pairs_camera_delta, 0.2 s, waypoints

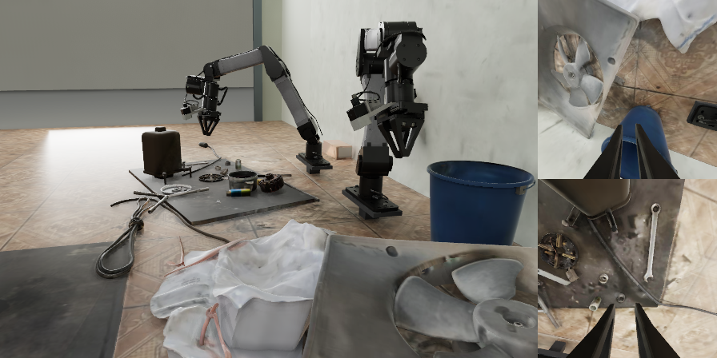R -250 -189 1662, -14 97 19, -51 -23 83, 28. L 272 -57 846, 1 100 -9, -27 8 96, 19. Camera 410, 0 -96 -27

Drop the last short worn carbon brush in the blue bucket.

R: position x=+0 y=+0 z=+0 grip=+1 | L: position x=-43 y=-9 z=+14 rotation rx=+0.3 ry=+3.6 rz=+3.8 grip=-1
